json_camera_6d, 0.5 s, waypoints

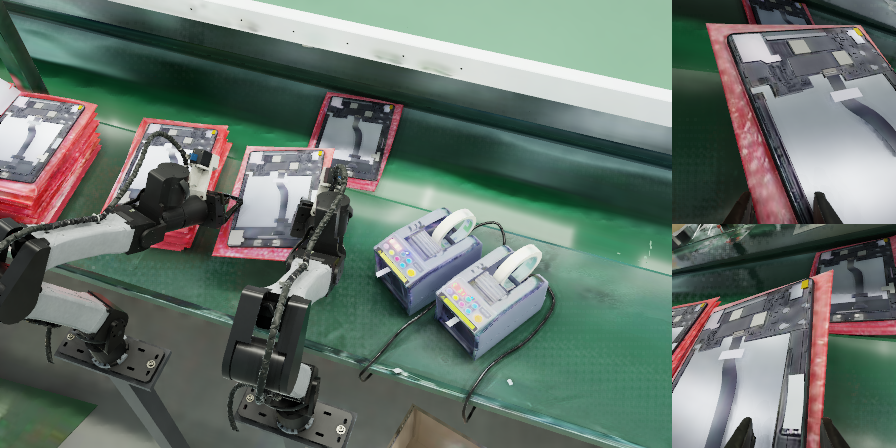R -45 -39 1321, -18 -49 85, 94 17 30, 39. L -211 -46 1358, 61 -20 77, 79 17 -58, 36. Camera 1203, -1 -59 -81
{"right": {"position": [-0.045, -0.039, 1.321], "rotation": [0.292, -0.856, -0.427, 0.939, 0.173, 0.297], "gripper": 0.039}, "left": {"position": [-0.211, -0.046, 1.358], "rotation": [0.009, -0.965, -0.261, 0.795, 0.165, -0.584], "gripper": 0.036}}

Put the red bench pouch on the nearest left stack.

{"right": {"position": [-0.175, -0.128, 1.299], "rotation": [0.290, -0.813, -0.504, 0.886, 0.029, 0.462], "gripper": 0.038}, "left": {"position": [-0.269, -0.104, 1.326], "rotation": [0.019, -0.943, -0.333, 0.696, 0.252, -0.673], "gripper": 0.034}}
